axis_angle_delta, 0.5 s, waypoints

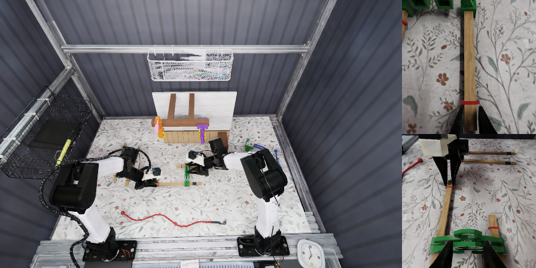R 332 -7 70, 1 88 -47, 100 -1 1, 34. L 280 164 20, -2 -62 -78, -100 1 2, 14. Camera -131 -53 891, 64 -2 -77, -2 -100 0

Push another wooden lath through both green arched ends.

right position: 0.1 -0.2 -0.3; rotation: -0.88 0.32 -0.36 1.2; gripper: 0.0
left position: 0.2 -1.9 0.0; rotation: -0.81 -0.58 -0.03 1.7; gripper: 1.2
